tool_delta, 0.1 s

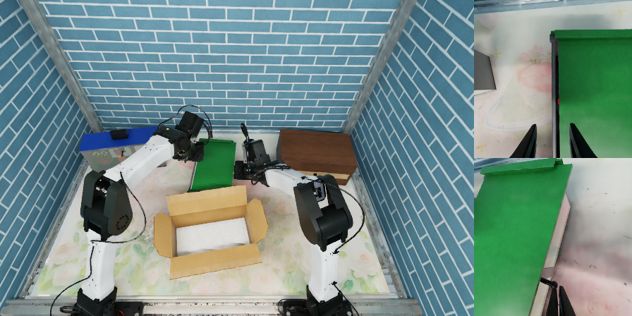R 25 798 601, -40 73 55, 92 34 21, 0. L -146 734 624, 4 85 52, 100 -1 -7, 32. Camera 875, 2 77 64, 100 -2 0

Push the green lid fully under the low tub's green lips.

R509495493501503499500 L500500500500500500499
